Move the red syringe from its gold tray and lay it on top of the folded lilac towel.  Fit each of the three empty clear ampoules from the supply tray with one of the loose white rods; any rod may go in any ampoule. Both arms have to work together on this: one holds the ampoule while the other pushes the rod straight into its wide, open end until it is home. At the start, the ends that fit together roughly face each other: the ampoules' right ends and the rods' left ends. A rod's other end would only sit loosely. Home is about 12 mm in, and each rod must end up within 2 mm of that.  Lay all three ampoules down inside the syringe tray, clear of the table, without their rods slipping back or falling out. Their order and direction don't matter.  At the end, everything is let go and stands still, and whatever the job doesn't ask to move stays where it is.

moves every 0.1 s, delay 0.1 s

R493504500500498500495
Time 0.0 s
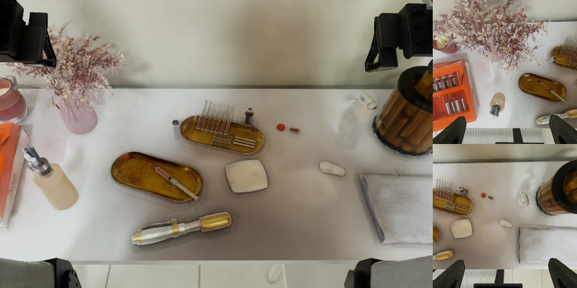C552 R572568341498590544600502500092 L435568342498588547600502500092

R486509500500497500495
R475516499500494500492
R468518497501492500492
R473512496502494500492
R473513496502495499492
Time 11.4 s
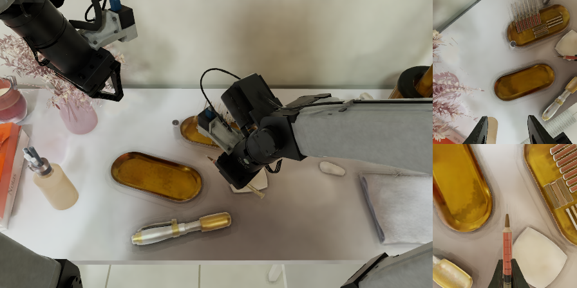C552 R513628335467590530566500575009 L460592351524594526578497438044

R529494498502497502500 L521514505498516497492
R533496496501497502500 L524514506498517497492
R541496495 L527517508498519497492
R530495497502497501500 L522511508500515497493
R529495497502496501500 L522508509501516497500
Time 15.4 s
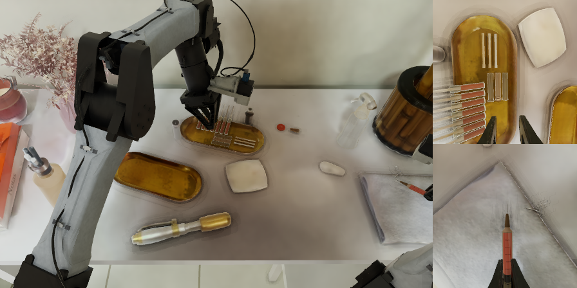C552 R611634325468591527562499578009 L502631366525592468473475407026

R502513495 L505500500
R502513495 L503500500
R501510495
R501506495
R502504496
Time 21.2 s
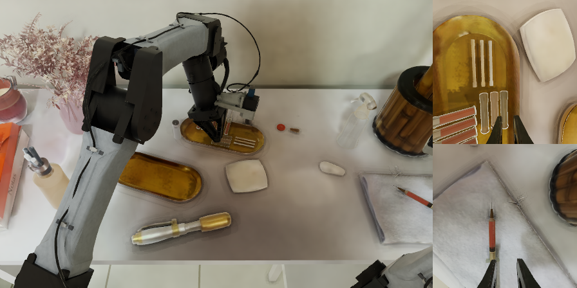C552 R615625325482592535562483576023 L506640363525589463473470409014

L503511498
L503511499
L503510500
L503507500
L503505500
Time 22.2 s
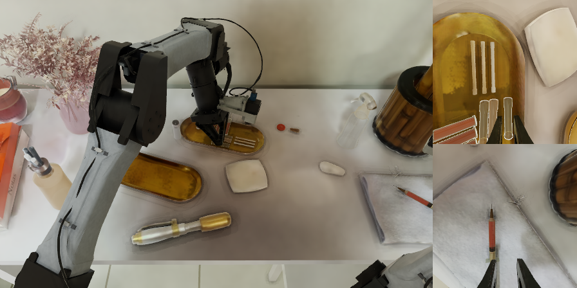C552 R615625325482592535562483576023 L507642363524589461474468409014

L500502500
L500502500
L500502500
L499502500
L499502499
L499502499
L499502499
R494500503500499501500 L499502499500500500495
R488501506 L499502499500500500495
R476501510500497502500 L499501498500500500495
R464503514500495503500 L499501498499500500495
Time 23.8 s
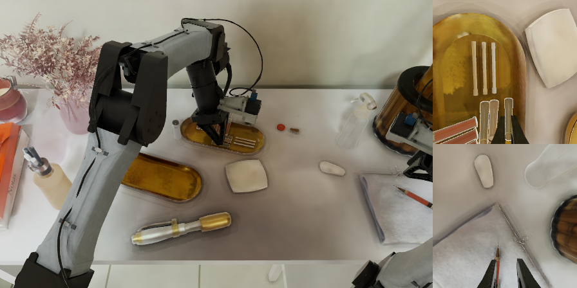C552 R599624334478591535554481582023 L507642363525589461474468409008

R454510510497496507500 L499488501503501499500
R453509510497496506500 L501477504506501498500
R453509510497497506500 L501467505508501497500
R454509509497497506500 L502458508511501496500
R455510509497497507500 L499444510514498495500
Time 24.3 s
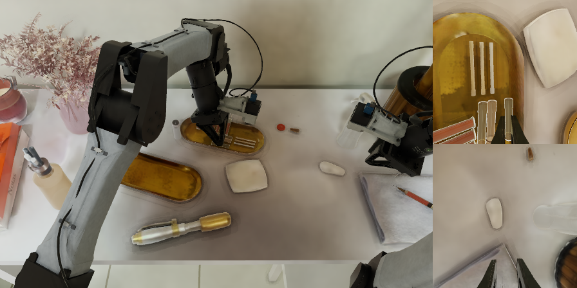C552 R582624342471590534547483586023 L507642362525589461474467409008

R455510508496497506500 L495434511515496495500
R455510507496497506500 L492430511515494495500
R455512507495497506500 L485433510514490496500
R456513507495497506500 L477439508511487498500
R457514507494497506500 L472442508510485499500
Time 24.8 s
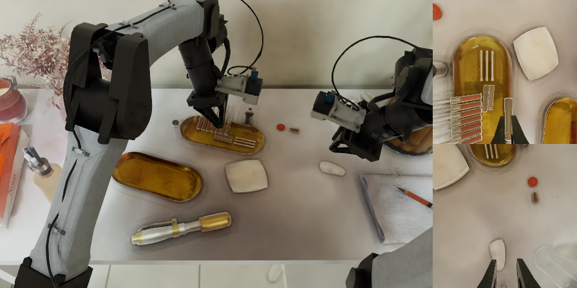C552 R563623350464587534540482590023 L505625363530592473478479405008

R457516508493497506500 L472445508509486500500
R458515510494497505500 L475449505509487500500
R459511513495497505500 L477451502508488500500
R459509515496496505500 L481456501508490499500
R460509515496496504500 L483460501507492499500
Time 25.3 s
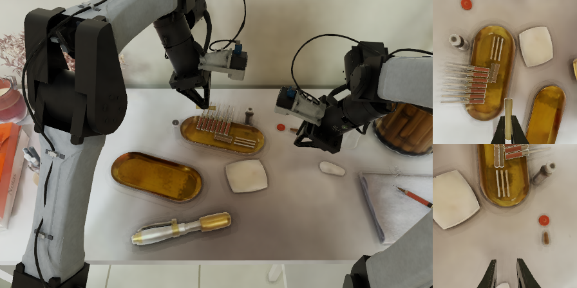C552 R548625355458586529535486593023 L499614366532593483492485402008

R463510513496497504500 L485465500506493499500
R474510508496498503500 L488470500505495500500
R479510506496499502500 L490472501506496499500
R480510506497498502500 L492472502507497499500
R480510506497498502500 L493472502508498499500
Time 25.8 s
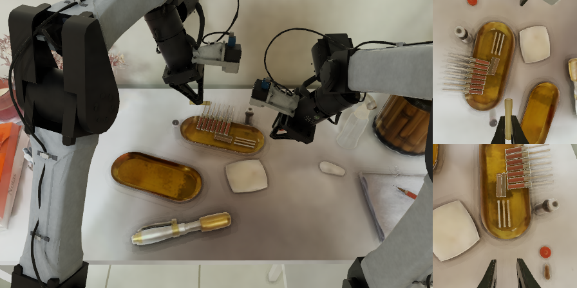C552 R536625360454585526531488594023 L496611365532593484497484401008

R482511505497498501500 L493472502508498499500
R485510504497498501500 L493472502507498498500
R490510502497499501500 L494475502506498498500
R491511502497499501500 L496484502504499499500
R490511502497498501500 L500492502
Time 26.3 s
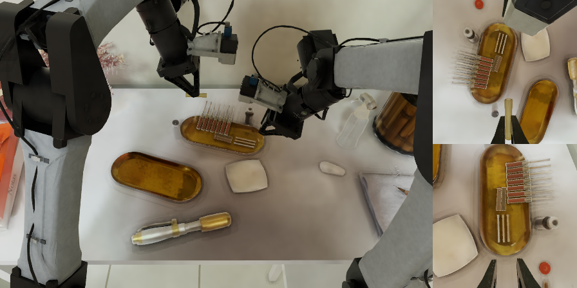C552 R531625362452584526530488595023 L494606366533594489499489401008

R488511502497498501500 L501497501
R488511502497498501500
R489511502497498501500
R492511501497498500500
R494511500497499500500
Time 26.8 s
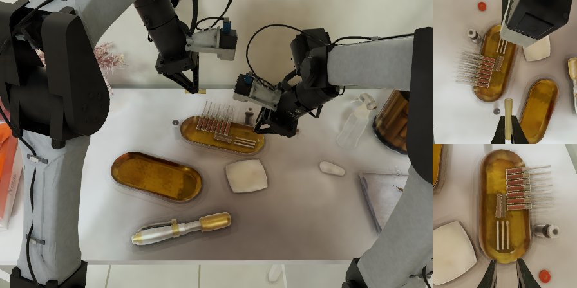C552 R528626364451584525528489595023 L494604366533594490499490400008

R496510499
R497511498
R497511498
R497511498
R497509499
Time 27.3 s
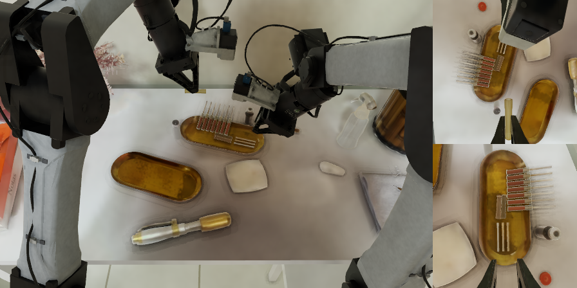C552 R528626363451584524528489595023 L494604366533594491499490400008

R498506499
R499502500
hold
hold
R495503502
R491505504
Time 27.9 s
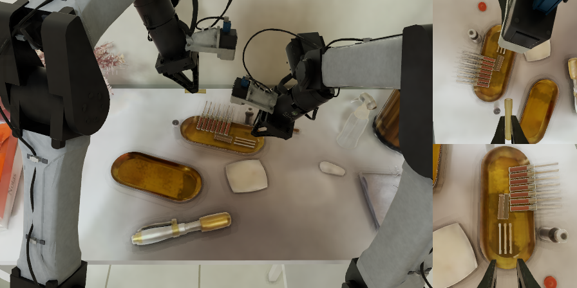C552 R527628363451584522528491596023 L494604366533594491499490400008

R489511503498500500500
R490515502497501499500
R495512501497501499500
R499512499497501499500
R502510500497501498500
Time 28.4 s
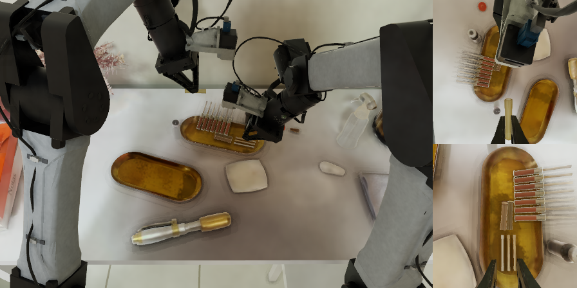C552 R523633364450585519527494596023 L494604366533594491499490400008

R503511499497501498500
R503510498497501498500
R503510497497501498500
R503510497497501498500
R503511497497501498500
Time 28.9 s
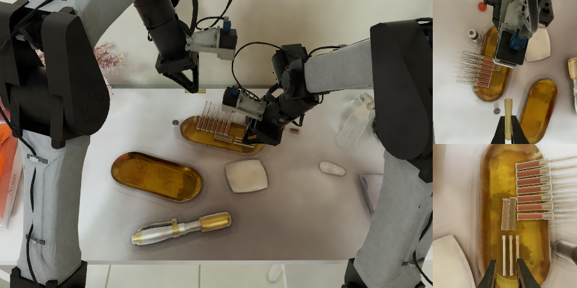C552 R523636364451585517527497596023 L494604366533594491499490400008

R503510497497500498500
R503507498
R502504499
R502502500
R502501500
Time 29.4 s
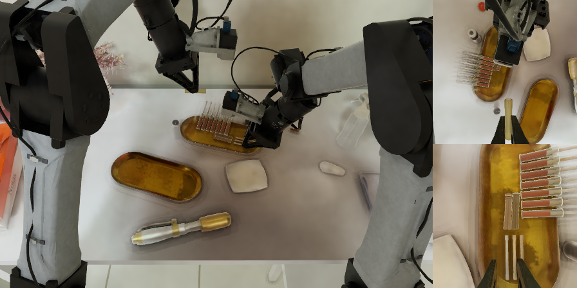C552 R523639363451586515528499596023 L494604366533594491499490400008

R502502499
R502502499
R503502499
R502502499
R502501500
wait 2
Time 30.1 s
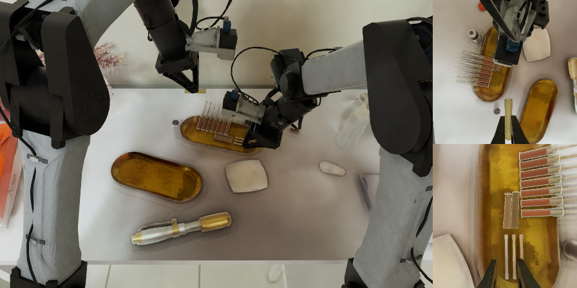C552 R523639363452587514528500596023 L494604366533594491499490400008

hold
hold
R500500500501500500495
R500500500501500500495
R500500499500500500492
R500500499500500500492
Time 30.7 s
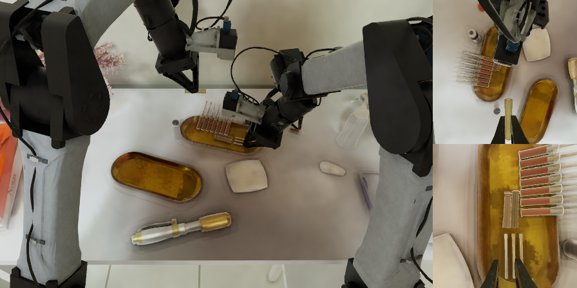C552 R523639363453587514528499596018 L494604366533594491499490400008

R500500500500500500493
R500500499500500500495
hold
hold
hold
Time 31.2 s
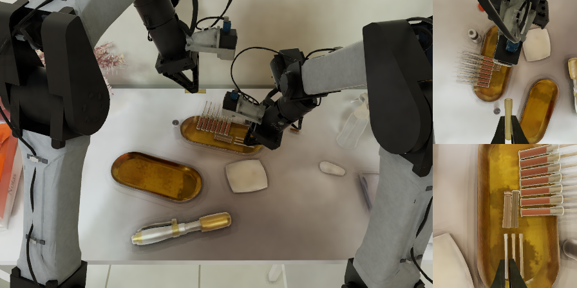C552 R523639363453587514528499596006 L494604366533594491499490400008

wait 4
R500502499
R500503498
R501505497498500500500
R501507495
R500508495
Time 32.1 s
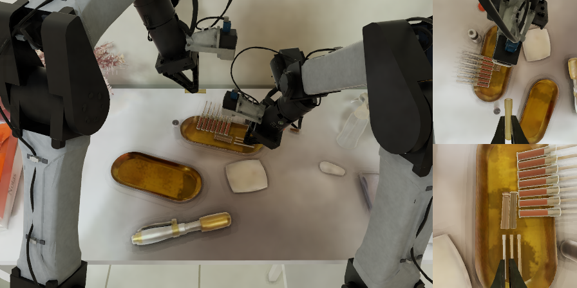C552 R523639364452587515528498596006 L494604366533594491499490400008

R499508495
R499509495
R499510494497500499500
R499509494497500499500
R500509494497501499500
R501508495497501500500
R501508495497501500500
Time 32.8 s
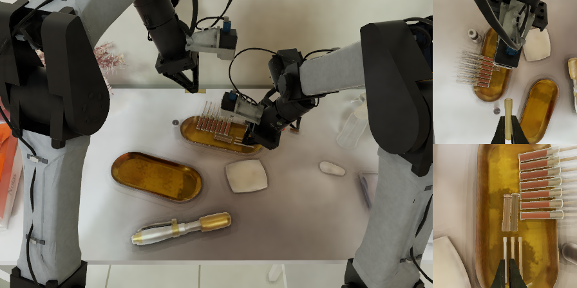C552 R522639364453587515527498596006 L494604366533594491499490400008

R501508495497501500500
R501506496
R501504498
hold
hold
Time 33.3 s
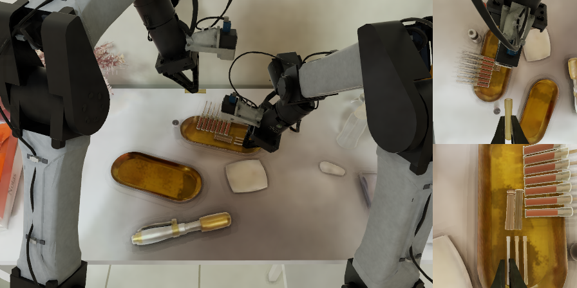C552 R523641363453587514527500596006 L494604366533594491499490400008

R500501499499500500495
R500501499499500500495
hold
hold
hold
R500501500500500500506
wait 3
R500494501501500500500
R500488502503500501500
R499474506508500502500
R498460509512500502500
R501449510517499503500 L505502499501498500500
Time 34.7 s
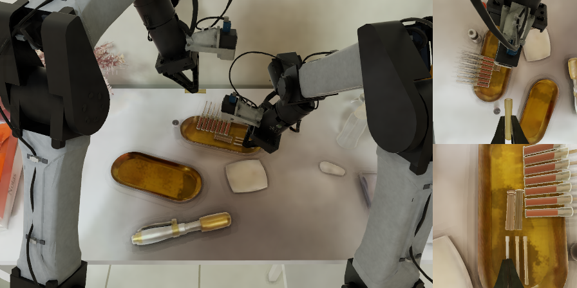C552 R522640362453587514528499596002 L494604366533594491499490400008

R503441512522499504500 L510503498501497500500
R509453508526497503500 L520507494501493500500
R513467503527495502500 L529508490502491501500
R518479498525494501500 L536505485502488501500
R520481498524494501500 L538498484504486501500
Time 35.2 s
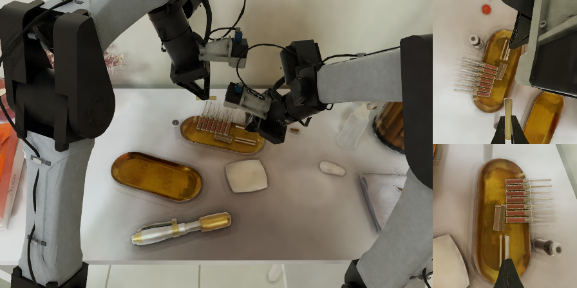C552 R524629364449579535526476593002 L501610367533594493504491401008

R515480499520494501500 L529493487504487500500
R516476500522493501500 L528495488504485501500
R518474502525493501500 L529498489505484501500
R515475501520494500500 L522497490504487501500
R517474501521493500500 L519496488502489501500
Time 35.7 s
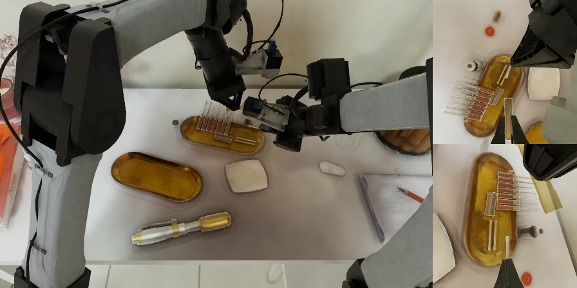C552 R532628363446568551521453586002 L518615362532595502519496402008

R519471504525492500500 L516495491503490500500
R524470503528492500500 L517497492504493500500
R522471500529491500500 L519499487503496500500
R519472497529491500500 L516497491502497500500
R517474495528490500500 L512496495502497500500
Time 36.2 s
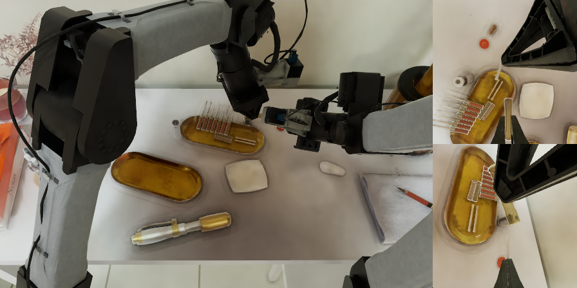C552 R541623365443551564518431570002 L525617360532595505525497403008

R509478495520492500500 L507495499502498500500
R508481495518492500500 L507495502
R508484495518493500500 L509495503
R511487495517494500500 L509497503
R506492494510495500500 L506501501
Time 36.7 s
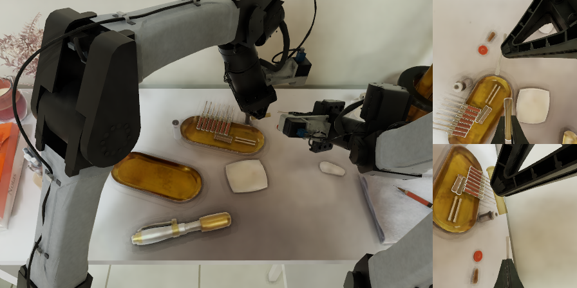C552 R546618365438532572514415550002 L528615360532594507527498404008

R500492494509494500500 L503502500
R497489495511493499500 L502501500
R495492495508494499500 L502500500
R494493495505495499500 L502500500
R493492497504496499500
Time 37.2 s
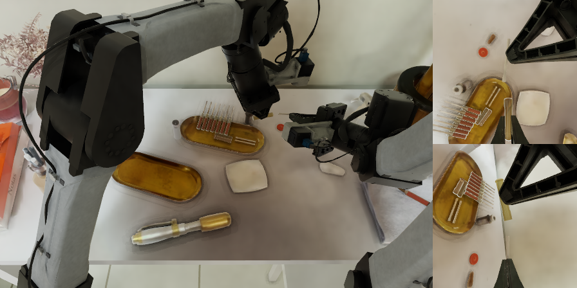C552 R546617364433526570511411543002 L530615360532594507527499404008

R494492498504497499500
R496492499504498499500
R497492499504498499500
R497492499504498499500
R497492499504498499500
R497492499504498499500
R497493499503498499500
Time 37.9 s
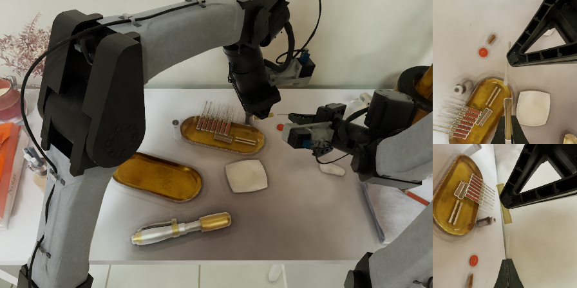C552 R545617363432525569511410543002 L530616360531595508527499404008

R498494499503499500500
R499494500
R500495500
R500497500
R500497500
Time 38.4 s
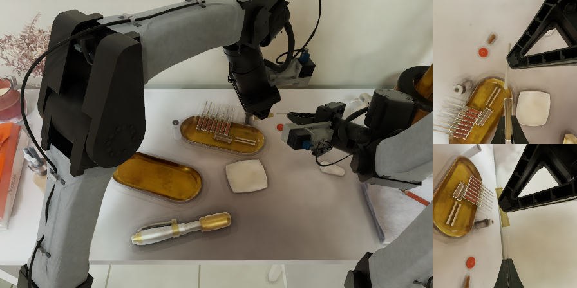C552 R545616363431523569509409540002 L530616360531595508527499404008

hold
hold
hold
hold
R499501498
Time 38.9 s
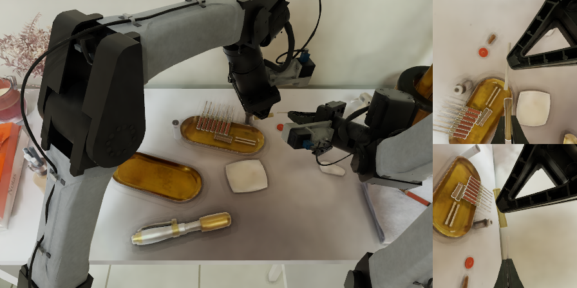C552 R545615363431523569510409540002 L530616360531595508527499404008

R498501497
R498500498
R500499500
R501499501
hold
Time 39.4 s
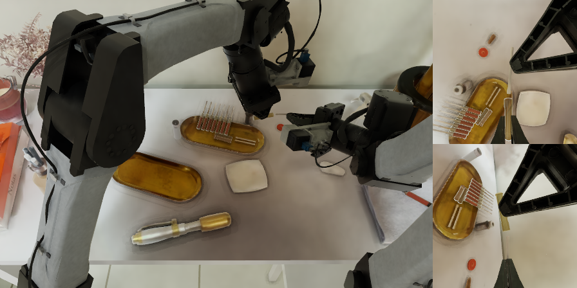C552 R544616362431523568510409541002 L530616360531595508527499404008

hold
R499500500496502504500 L500500500500499500500
R497500500491503508500 L500500500499497500500
R495501500491502507500
R495501500494501505500
R496501500496500502500
R496502500
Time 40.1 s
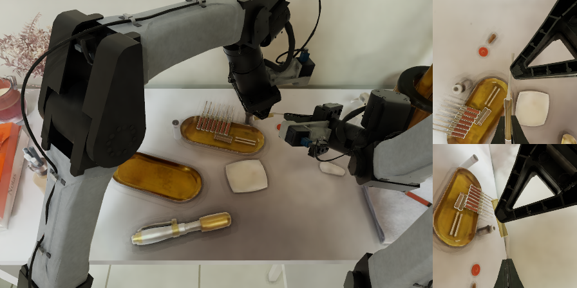C552 R542615362430523568516413546002 L530616360531595508529498404008

R496501500
R497500500
R497500500
R497500500
R497500500
R498500499
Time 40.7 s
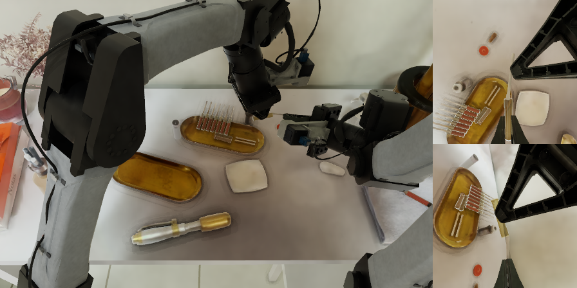C552 R542616362431524568517414547002 L529616360531595508530498405008

R498499499
R498499500
R498498500
R498498500
R498498500
R498498500
R499498500
R498498500504497498500 L501499500501503499500
R497498500506496496500 L501499500502506500500
R497498499508496494500 L501499499502506500500
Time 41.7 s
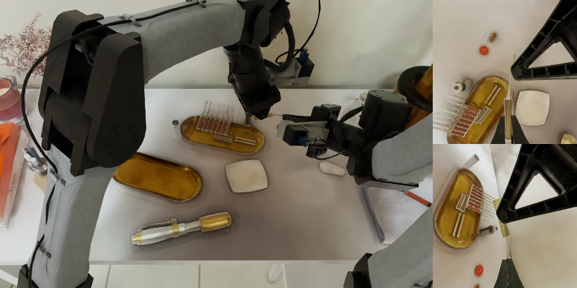C552 R541616362430524567516413547002 L529616360531595508529499404008

R497498500508496494500 L501499500502505500500
R499499501509497492500 L501500500501504500500
R499499501510496491500 L501500500501503500500
R499500501508497493500
R500500501506498495500
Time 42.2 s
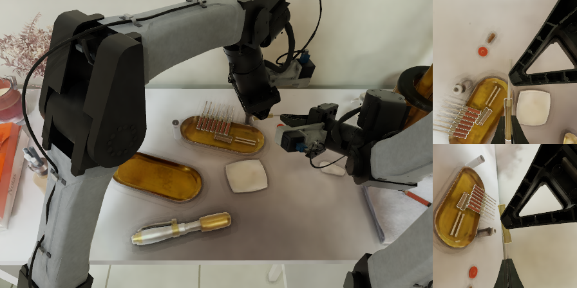C552 R540616361429524566508409541002 L529616360531595508527499404008

R500500500504499497500
R500500500503499498500
hold
hold
hold
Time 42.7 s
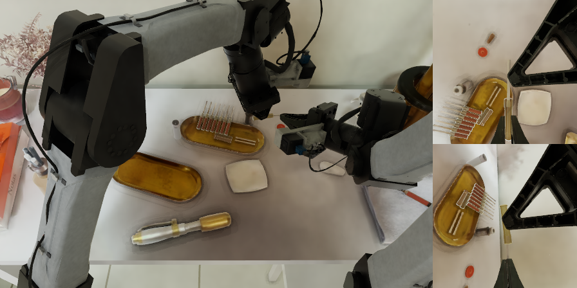C552 R540615361429523566504407537002 L529616360531595508525500403008

hold
hold
hold
R499502500
R497502499
R495501499502498498500
